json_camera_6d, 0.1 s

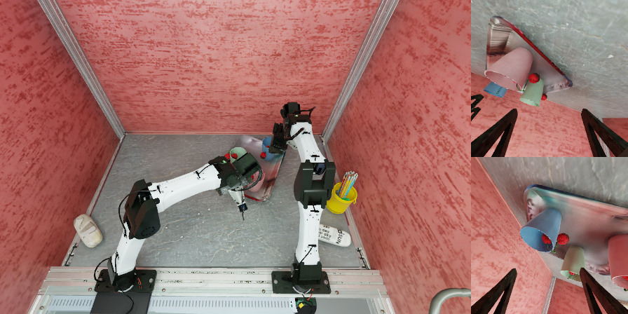R 172 -66 999, -27 23 94, -24 92 -29, 94. L -10 98 872, 1 14 99, -93 37 -4, 94. Camera 895, 1 -63 -77
{"right": {"position": [0.172, -0.066, 0.999], "rotation": [0.933, 0.305, 0.193, -0.242, 0.925, -0.294], "gripper": 0.094}, "left": {"position": [-0.010, 0.098, 0.872], "rotation": [0.377, 0.917, -0.132, -0.926, 0.374, -0.045], "gripper": 0.094}}

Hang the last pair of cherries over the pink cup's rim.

{"right": {"position": [0.175, -0.078, 0.971], "rotation": [0.931, 0.312, 0.188, -0.242, 0.916, -0.321], "gripper": 0.094}, "left": {"position": [-0.041, 0.096, 0.835], "rotation": [0.418, 0.902, -0.113, -0.906, 0.422, 0.019], "gripper": 0.094}}
